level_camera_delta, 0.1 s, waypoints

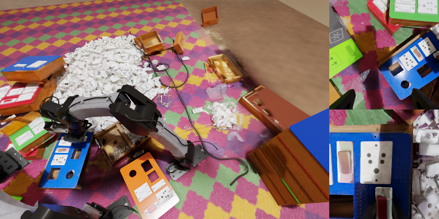R -388 643 288, -34 94 -1, 0 2 100, 23. L -472 492 105, -33 91 24, 59 1 81, 82. Camera 707, 0 82 57, 100 0 0

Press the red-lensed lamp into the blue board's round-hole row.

R503499498500500498484 L500500500501499500501
